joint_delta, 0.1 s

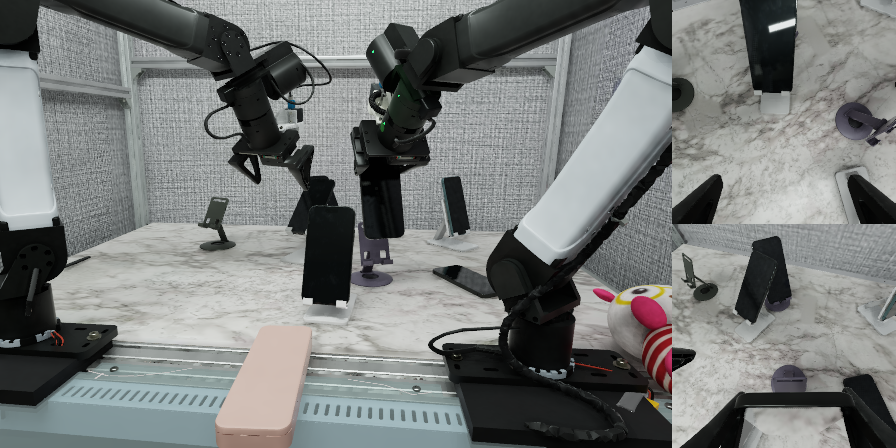R joints 41 61 48 -26 17 14, 278 -127 214, 75 26 -61, 33 -94 0, 73. L joints -47 91 76 -45 -17 -22, 302 51 188, 54 -16 -83, -34 -94 -4, 98. Camera -438 -124 276, 97 10 -22, 10 -100 0

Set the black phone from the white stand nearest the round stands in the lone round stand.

R500500500500500500490 L550563578528543549501
